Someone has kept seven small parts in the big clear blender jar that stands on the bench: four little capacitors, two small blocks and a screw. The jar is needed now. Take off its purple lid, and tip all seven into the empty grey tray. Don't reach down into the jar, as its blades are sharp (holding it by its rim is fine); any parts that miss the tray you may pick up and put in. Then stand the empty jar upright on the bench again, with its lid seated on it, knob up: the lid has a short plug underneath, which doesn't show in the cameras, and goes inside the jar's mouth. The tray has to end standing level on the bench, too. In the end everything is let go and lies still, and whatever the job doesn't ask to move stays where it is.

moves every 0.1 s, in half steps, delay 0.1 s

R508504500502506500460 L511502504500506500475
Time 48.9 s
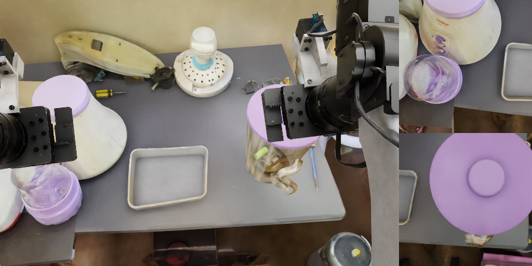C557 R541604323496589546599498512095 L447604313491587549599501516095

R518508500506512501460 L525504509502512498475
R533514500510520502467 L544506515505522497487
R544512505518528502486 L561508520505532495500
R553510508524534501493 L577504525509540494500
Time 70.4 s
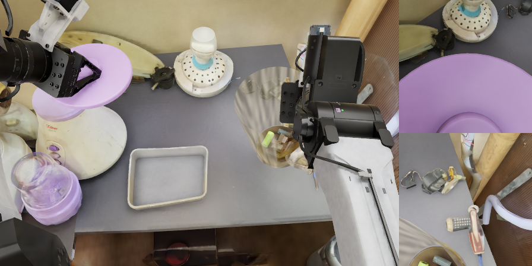C557 R553619348525564573597478486015 L458607352544569558581498442047

R469486502489466451490
R467490504489466451490
R466492506492468449490
R466496510494468448490
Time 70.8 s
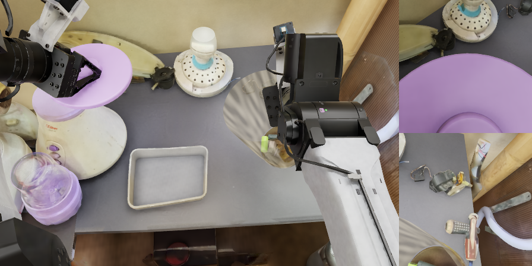C557 R546617349523562575591460506015 L458607352544569558581498442047

R465500511494470448490
R463508513494472446490
R461520513492472446490
R461534513491474443490
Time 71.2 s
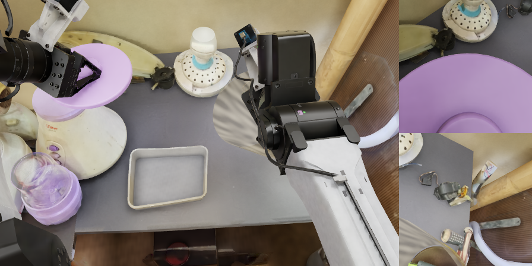C557 R537614351521557580579442520015 L458607352544569558581498442047

R461548513489476441490
R459556512490478439490
R457560514490478439490
R478548510491486451490
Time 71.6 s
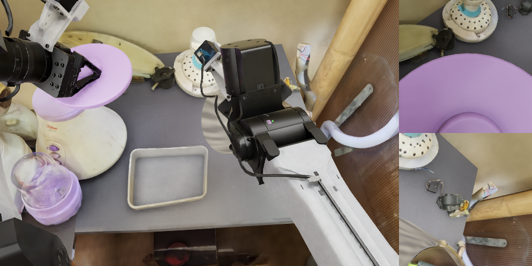C557 R527618353519553582561428532015 L458607352543569558581498442047

R482542509493490454490
R486540507494492456490
R483544505495492454490
R487548502492494460490
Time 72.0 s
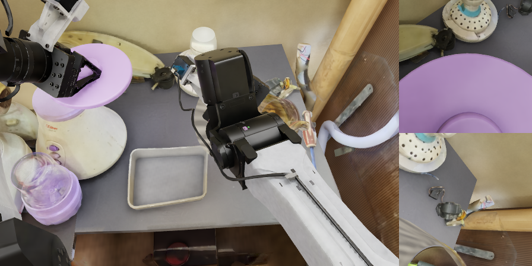C557 R521620354519550585548420536015 L458607352543569558581498442047

R496546501491498462490
R502542500492500466490
R502542498492500466490
R503544496492500468490
